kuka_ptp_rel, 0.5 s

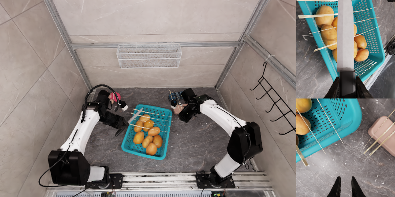R joints 22 95 78 -57 -3 -27, 329 -158 150, 22 17 -96, 75 -66 5, 18. L joints -3 78 68 -71 35 23, 250 193 205, 11 -59 -80, -52 -72 46, 24. Camera -133 54 883, 65 1 -76, 0 -100 -1

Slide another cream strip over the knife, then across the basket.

R: PTP_REL {A1 -8.02, A2 -0.13, A3 -5.42, A4 13.32, A5 0.35, A6 11.48}
R: GRIP(18.3)
L: GRIP(0.0)
